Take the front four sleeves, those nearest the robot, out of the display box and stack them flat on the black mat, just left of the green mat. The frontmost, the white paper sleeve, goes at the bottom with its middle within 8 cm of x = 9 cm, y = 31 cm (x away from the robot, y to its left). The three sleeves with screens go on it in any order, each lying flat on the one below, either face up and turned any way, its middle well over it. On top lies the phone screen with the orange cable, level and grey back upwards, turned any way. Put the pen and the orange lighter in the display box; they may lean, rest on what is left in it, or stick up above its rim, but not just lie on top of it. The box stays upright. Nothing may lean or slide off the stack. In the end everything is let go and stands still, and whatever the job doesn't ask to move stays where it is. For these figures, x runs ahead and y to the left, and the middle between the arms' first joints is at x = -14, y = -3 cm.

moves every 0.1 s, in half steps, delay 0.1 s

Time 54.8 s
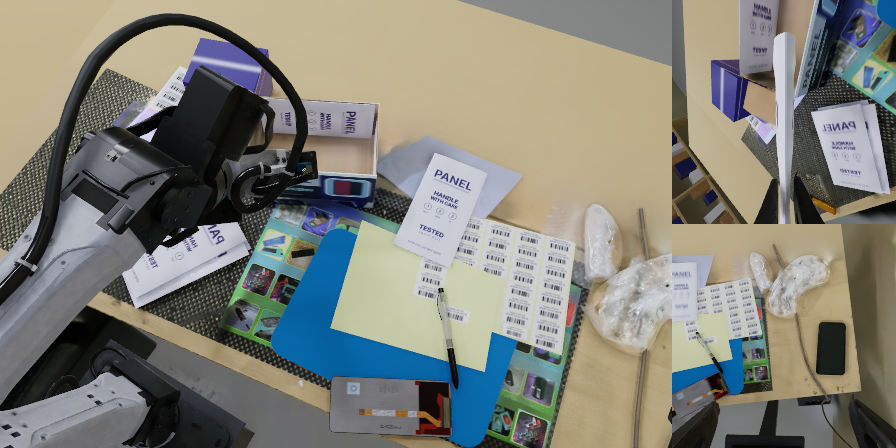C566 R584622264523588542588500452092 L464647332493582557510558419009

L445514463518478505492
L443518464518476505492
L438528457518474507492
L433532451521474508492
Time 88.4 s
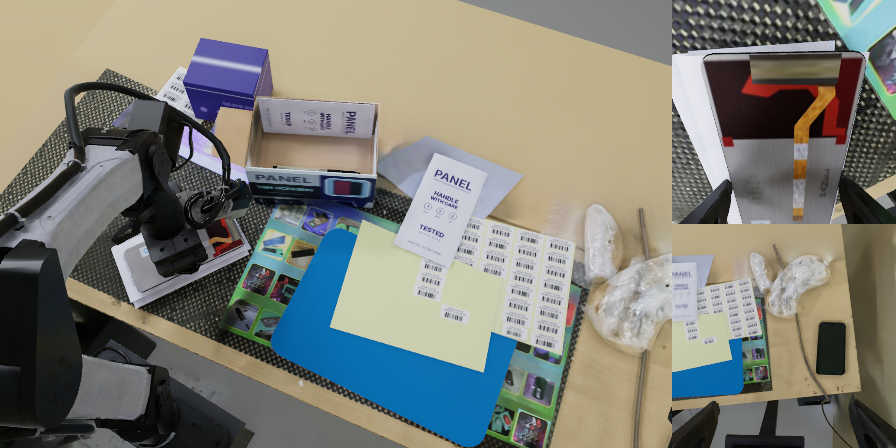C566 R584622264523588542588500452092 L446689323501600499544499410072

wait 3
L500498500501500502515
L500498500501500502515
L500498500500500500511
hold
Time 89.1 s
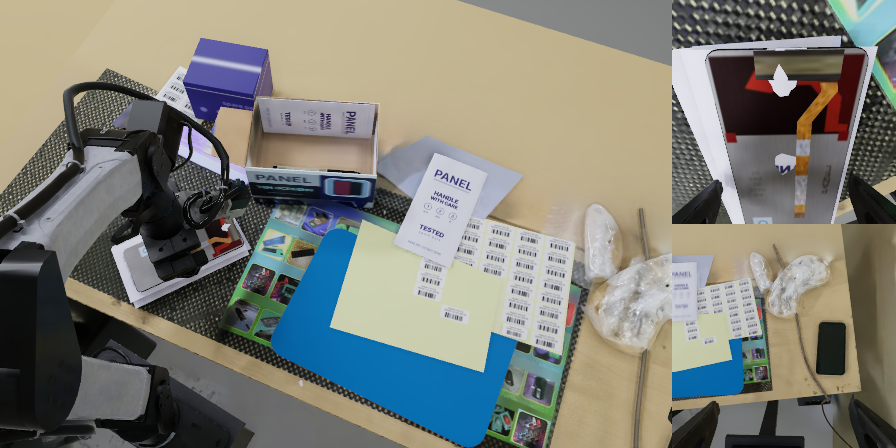C566 R584622264523588542588500452092 L445689324499600500544500410085

L504498498
hold
L502484499
L502470499
L491452504502492499500
L481436517506484499500
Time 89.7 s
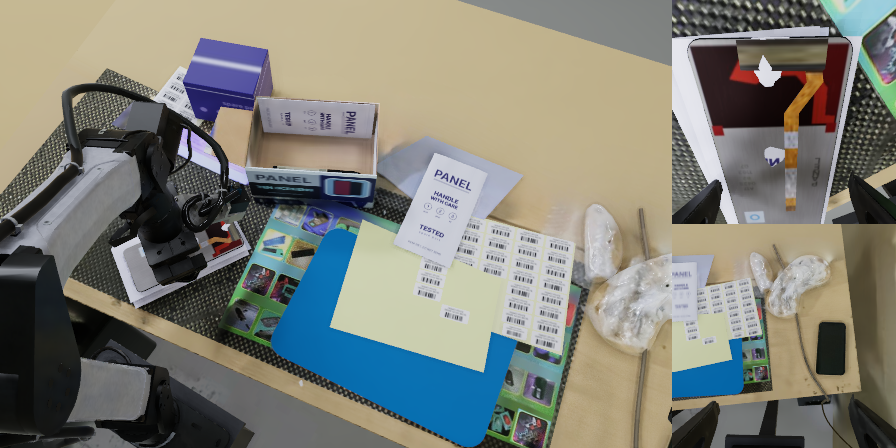C566 R584622264523588542588500452092 L445687321499600497544497410086

L464444527511468500488
L450460526511458500488
L443474518506450499485
L439478516504448498491
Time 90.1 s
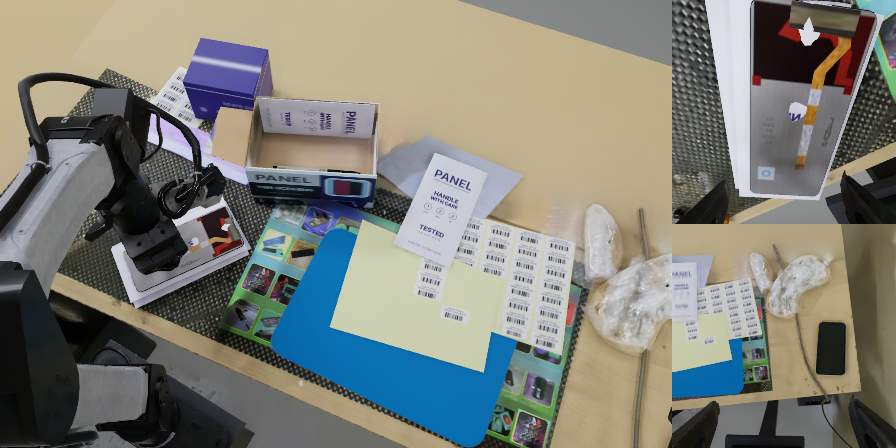C566 R584622264523588542588500452092 L438682322500600498558499418072

L440480517504448500487
L440482517504448498491
L439486516502446499490
L437490515502446499494
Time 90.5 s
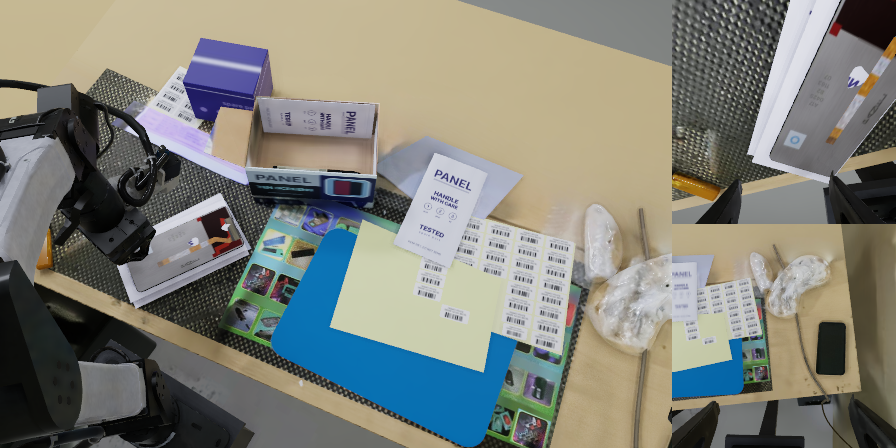C566 R584622264523588542588500452092 L427680322500600499578500437057

L438492514502446499500
L437494515502446499500
L436496517502446499500
L436498517502446499500
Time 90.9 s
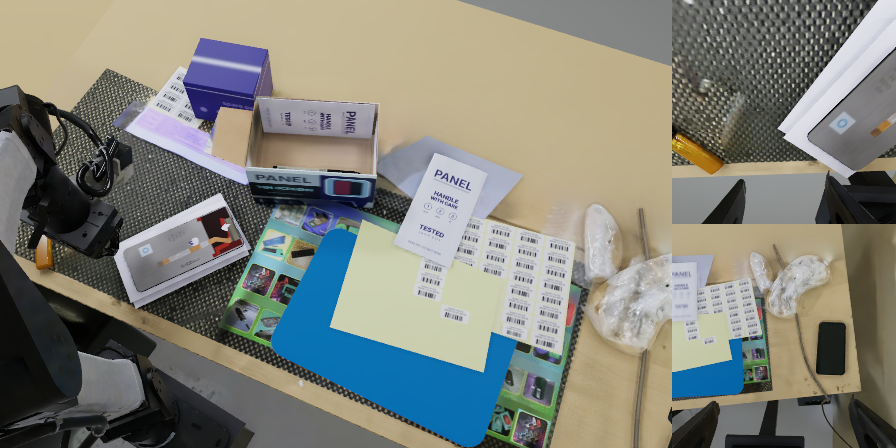C566 R584622264523588542588500452092 L416680322500600498593499464053

L435498515502446499500
L432498519504444500500
L430498520505444502500
L430498520505444502500
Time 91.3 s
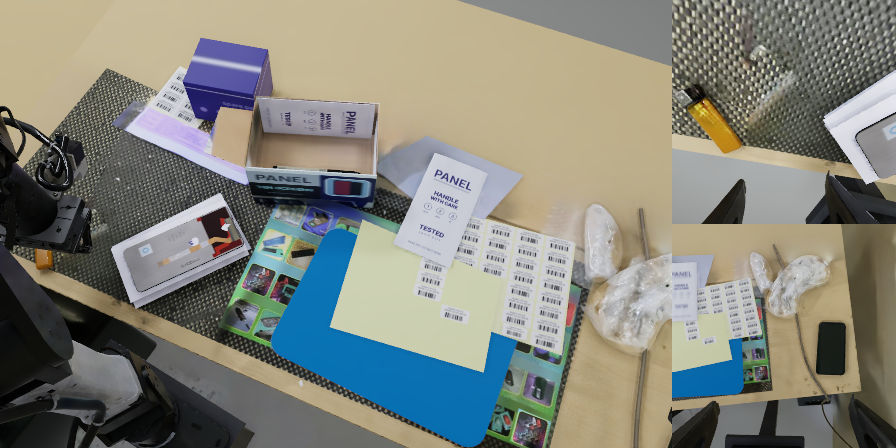C566 R584622264523588542588500452092 L406681321501600498600499492053

L434502520504448500500
L441506519503454501500
L456506519503466501500
L469510520503476503500
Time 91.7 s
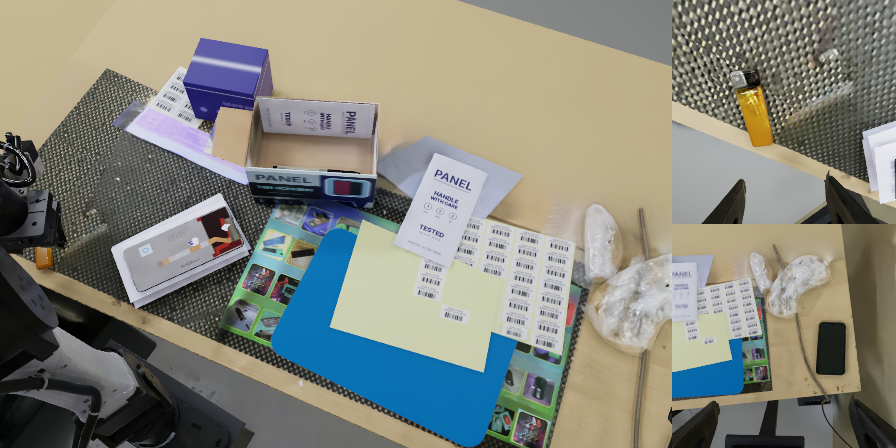C566 R584622264523588542588500452092 L398682321501600497599499513053

L476514519505484502500
L480518515503488501500
L485520511500490500500
L491520508499490498500
